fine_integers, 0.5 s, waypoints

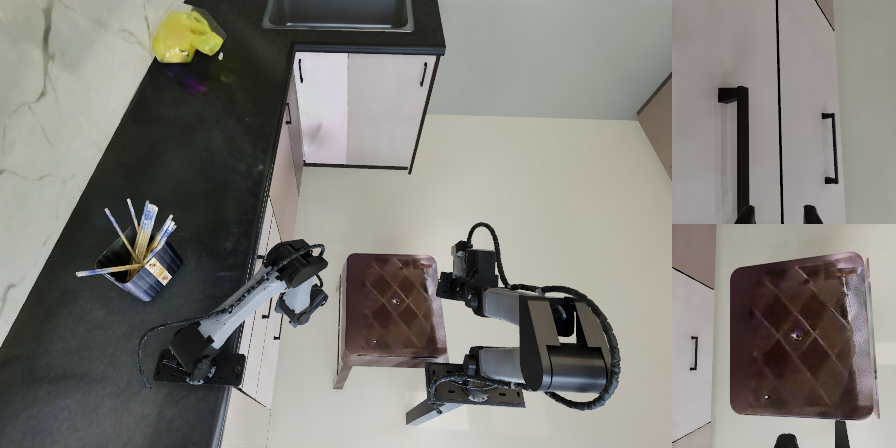R 253 -272 -5, 52 21 -83, 0 -97 -24, 0. L 295 191 -302, 54 40 -74, -2 -87 -49, 24. Camera -158 -16 907, 54 4 -84, 6 -100 -1
25338,-27248,-506,-27946,916,-7822,0,29473,19138,-30230,-25486,2166,-7329,2389

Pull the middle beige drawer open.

25328,-27245,-513,-27955,917,-7790,0,27077,22418,-30996,-24608,2214,-6412,2302
